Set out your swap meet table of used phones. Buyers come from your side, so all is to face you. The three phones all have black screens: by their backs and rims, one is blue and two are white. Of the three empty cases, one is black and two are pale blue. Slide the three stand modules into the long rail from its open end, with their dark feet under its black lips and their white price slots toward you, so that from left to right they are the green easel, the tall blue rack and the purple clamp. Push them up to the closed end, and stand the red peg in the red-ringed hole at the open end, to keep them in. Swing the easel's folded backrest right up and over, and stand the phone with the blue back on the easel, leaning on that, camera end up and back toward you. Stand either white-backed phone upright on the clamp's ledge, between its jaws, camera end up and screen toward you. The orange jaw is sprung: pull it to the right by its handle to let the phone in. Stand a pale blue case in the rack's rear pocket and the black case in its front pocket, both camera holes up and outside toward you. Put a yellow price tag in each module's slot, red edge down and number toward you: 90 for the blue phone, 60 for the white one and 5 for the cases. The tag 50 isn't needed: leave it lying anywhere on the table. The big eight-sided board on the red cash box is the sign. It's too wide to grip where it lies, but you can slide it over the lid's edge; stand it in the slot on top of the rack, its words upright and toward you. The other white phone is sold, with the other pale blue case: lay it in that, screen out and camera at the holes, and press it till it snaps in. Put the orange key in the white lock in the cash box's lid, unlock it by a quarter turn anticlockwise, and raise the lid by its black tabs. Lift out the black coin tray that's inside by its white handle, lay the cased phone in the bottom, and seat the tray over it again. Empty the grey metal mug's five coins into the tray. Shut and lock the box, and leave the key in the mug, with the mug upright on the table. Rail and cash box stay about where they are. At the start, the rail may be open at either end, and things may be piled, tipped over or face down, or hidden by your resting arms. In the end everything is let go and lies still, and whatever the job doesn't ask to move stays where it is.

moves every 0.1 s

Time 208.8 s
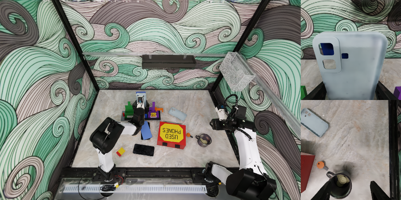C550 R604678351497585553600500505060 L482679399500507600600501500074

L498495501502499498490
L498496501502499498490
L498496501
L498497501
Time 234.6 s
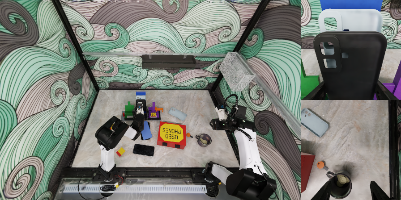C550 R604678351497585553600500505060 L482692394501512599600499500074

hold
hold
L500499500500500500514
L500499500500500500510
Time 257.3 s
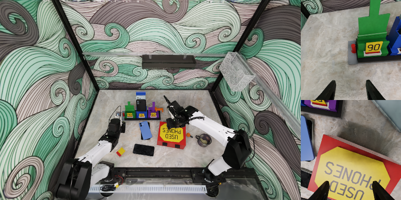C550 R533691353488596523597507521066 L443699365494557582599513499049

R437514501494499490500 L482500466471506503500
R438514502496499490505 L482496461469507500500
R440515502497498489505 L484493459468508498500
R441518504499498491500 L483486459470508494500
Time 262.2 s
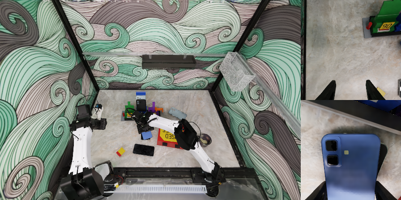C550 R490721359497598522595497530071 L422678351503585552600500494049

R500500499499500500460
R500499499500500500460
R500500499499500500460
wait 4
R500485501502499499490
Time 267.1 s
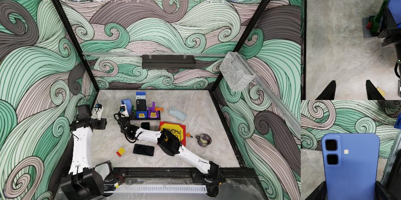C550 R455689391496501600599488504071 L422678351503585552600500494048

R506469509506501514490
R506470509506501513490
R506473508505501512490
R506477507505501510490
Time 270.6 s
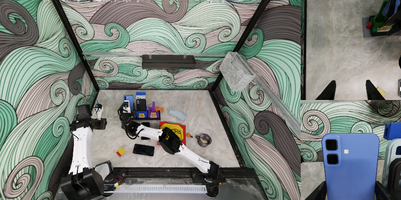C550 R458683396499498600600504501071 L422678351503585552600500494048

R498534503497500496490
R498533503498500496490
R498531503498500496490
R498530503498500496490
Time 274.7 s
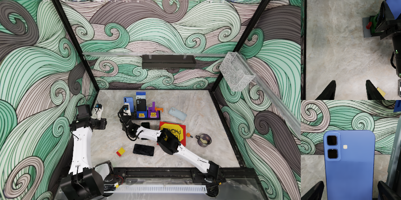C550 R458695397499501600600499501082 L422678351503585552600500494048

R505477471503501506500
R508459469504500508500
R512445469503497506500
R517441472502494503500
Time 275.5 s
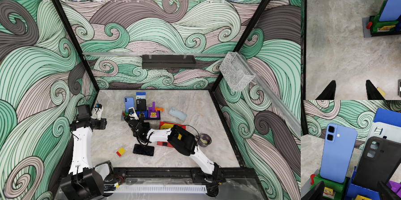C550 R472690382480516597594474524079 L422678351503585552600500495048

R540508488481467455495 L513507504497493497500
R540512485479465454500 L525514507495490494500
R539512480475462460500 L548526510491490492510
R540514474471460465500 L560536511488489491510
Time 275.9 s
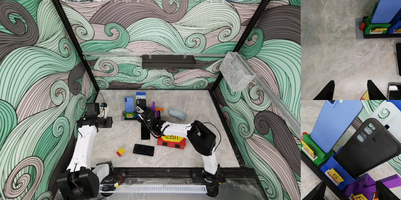C550 R488691382465547581565449557076 L433681354506587548600494498055

R541511472468461474495 L568544509486489493513
R541508470467462481495 L568546509485488495508
R536502471467463490495 L567545508486488498511
R532492472468464497500 L566543507487488501508
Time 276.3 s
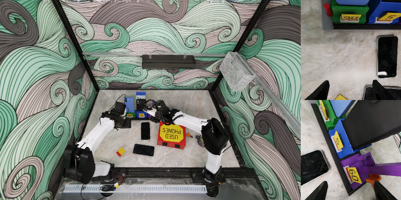C550 R503695380456575550535463586070 L459697356510595531599490500070

R528481476472466507500 L566538509491489503511
R525474478474468513500 L565532512494491505507
R524474483478471521495 L557526511496492505509
R522476487480474527495 L548522509497494506505
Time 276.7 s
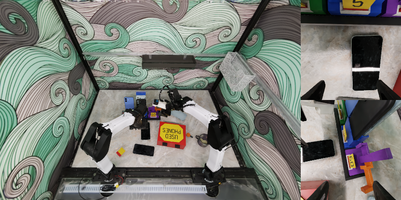C550 R515687382437575522516484597066 L482708359506597522600494503083

R524489488480478531495 L532514506499496505505
R526496488479481535500 L521509503499498504500
R526505494479485536494 L507505500499499504500
R526510501479488536495 L500503498499499504500
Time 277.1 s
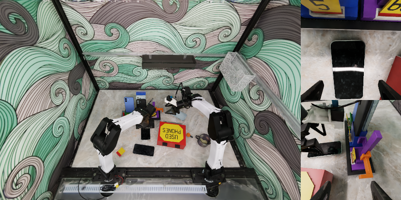C550 R528689385417555503507505600060 L491710361505597523600494504086

R516520512483491528489 L496504496499499504500
R506525520488493520491 L495504495498499504500
R495518516493495512492 L495504495498499504500
R488510510495496506500 L495504495498500504500
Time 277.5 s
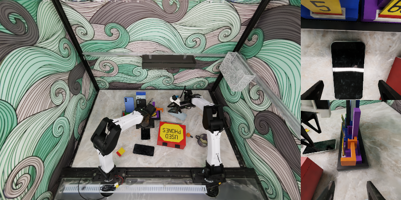C550 R534701395409542497503514599048 L491710361504597523600494505086

R489499500496497504500 L495504495498500504500
R490493496496497504500 L496503495498500503500
R492495492495498504500 L497502497
R493496492494498504500 L498500498
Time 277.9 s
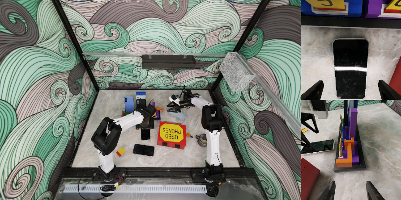C550 R533701397409542497502512599047 L490711360502598522600497505086

R493496491494498504500
R493496491493498504500
R494497492494498503500
R495498494495498502500
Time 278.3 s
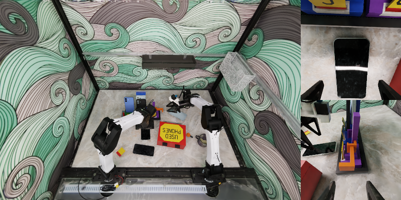C550 R531700395408539494500515599047 L489711360501598521600498505086

R498500496496499501500
R500501498
hold
hold
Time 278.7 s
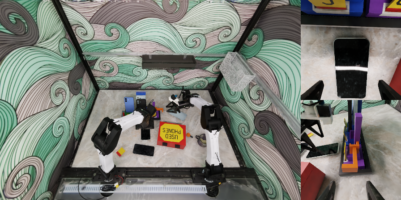C550 R531700394408538492500519598047 L490711360501598521600498505086

hold
hold
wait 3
L501509502
L501516503
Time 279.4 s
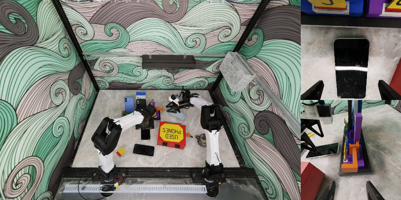C550 R531700394408538492499518598047 L490712360501598522600498505086

L500521504501500499500
L499523502
L497520500
L499517500
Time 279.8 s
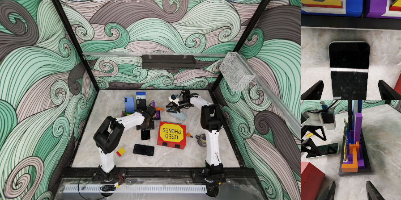C550 R531700394408538492499518598047 L491716361502597523600497505086

L499516500
L498517499
L497518498
L496517497
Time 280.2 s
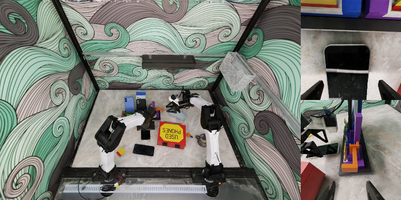C550 R531700394408538492499518598047 L491719362503597523600496505086

L496515497
L496512497
L496510497
L496509496
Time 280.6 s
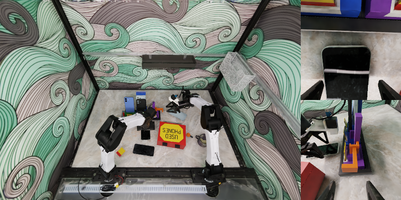C550 R531700394408538492499518598047 L491720362503597524600496505086

L495509495
L496507496
L497504498
hold
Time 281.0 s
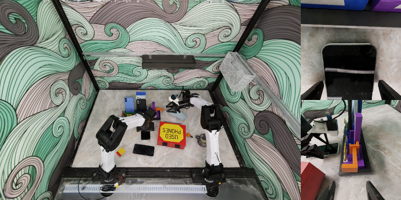C550 R531700394408538492499518598047 L490722361502597522600497505086

hold
hold
hold
hold
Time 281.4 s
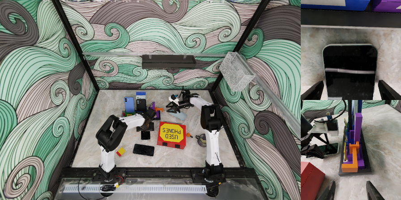C550 R531700394408538492499518598047 L490722361502597522600497505086

L501500499500501499460
L501500499500501499460
L501499500500500499460
L500499500500500500460
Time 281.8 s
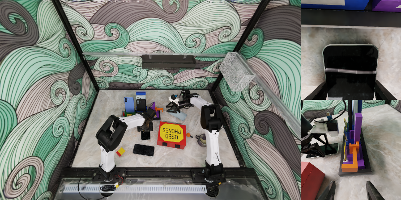C550 R531700394408538492499518598047 L490722361502597522600497504071

L500499500500500500460
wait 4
L498486500501501501490
L496473501502501502490
L501455509514504500490
L508437520527507498490
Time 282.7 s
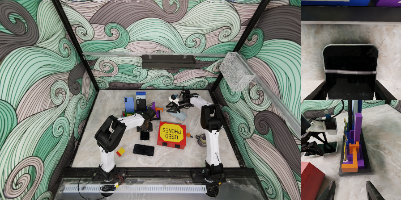C550 R531700394408538492499518598047 L489719361501597524600498502071

L512425526541510496490
L512423525548510496490
L510427519549508497490
L509426519551504496490
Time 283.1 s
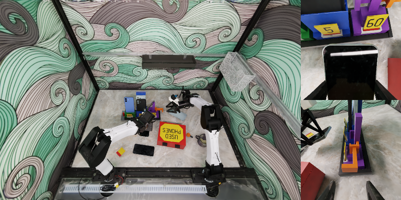C550 R531700394408538492499518598047 L490703362508582556599498488071

L510424521551501494490
L512421523550500492490
L513424525547498491490
L514427525544497490490
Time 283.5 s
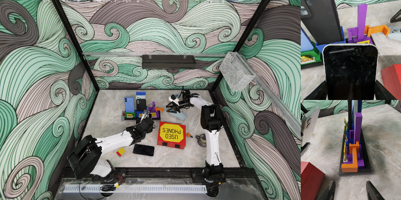C550 R531700394408538492499518598047 L492692364513556582598504482071

L513431524540496490490
L512432523538495489490
L512435524536493489490
L512441524534491489490
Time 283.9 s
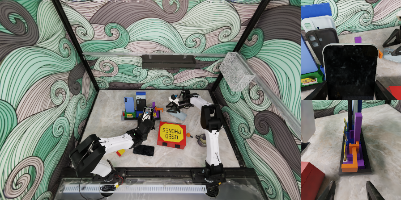C550 R531700394408538492499518598047 L495683369513531594598507484071

L512449525530490489490
L511453526527490489490
R499499502501500500500 L511455526524491488490
R498498504502501500500 L512453527523493487490
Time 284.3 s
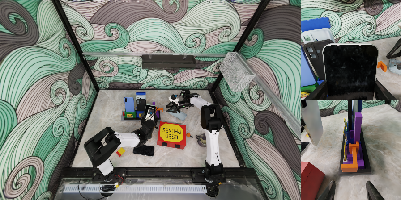C550 R531700394408538493499518598047 L499683376508517598599512490071

R491500504503501500500 L512452525521494486490
R485502503503501500500 L510455523519495487490
R482504498 L508458521517495488490
R481504495 L507461520516496488490
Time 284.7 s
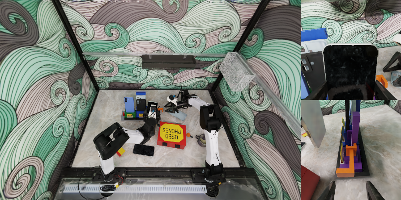C550 R527702395408539494500516599047 L502680382506508600599511493071

R484501496 L507464519515496488490
R487497498501501501500 L507465519514496488490
R489496497500500501500 L508466520514496488490
R490496495 L508467520514497489490
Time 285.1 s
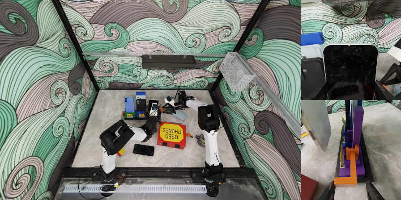C550 R523705395408539493500517599047 L504680388503503600599510496071

R492495494 L507468520514497489490
R495496495 L507470520513497489490
R498494496 L506470519513497489490
R499492498 L506469517512497489490
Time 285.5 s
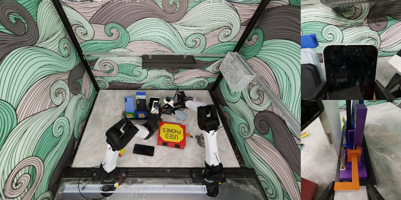C550 R522705394408538493499517598047 L506681393501500600600509499071

R499492497 L504469511511498489490
R499492497 L503468506510499490490
R499491497 L502469503510499490490
R499490499 L502469503510499490490
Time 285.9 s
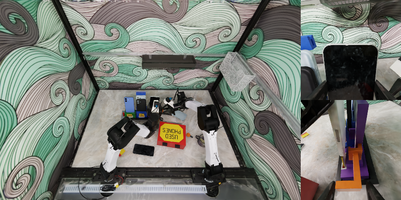C550 R522706393408539493500519598047 L506680395500499600600509500071

R499490500 L502469503510499490490
R499493500 L502470503510499490490
R499498500 L501473502508499491490
L500481501506499493490
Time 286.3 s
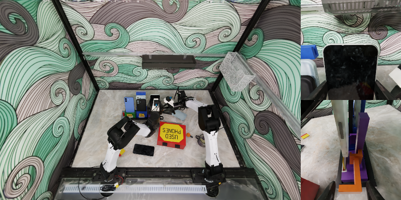C550 R521703393408538493500516599047 L507675396499493600600503501071

R500502500 L500489500504500496490
R500502500 L500494499502500498490
R500502500 L500498499
hold
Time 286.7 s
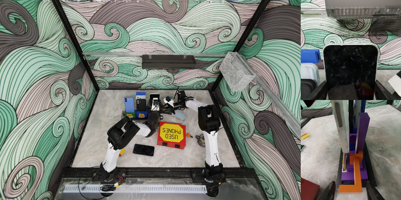C550 R521703393408538493500516599047 L507673396498490599600500502071

hold
R500502500
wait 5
R500501500499500499494
R500502500499500499494
R500501500499500499488
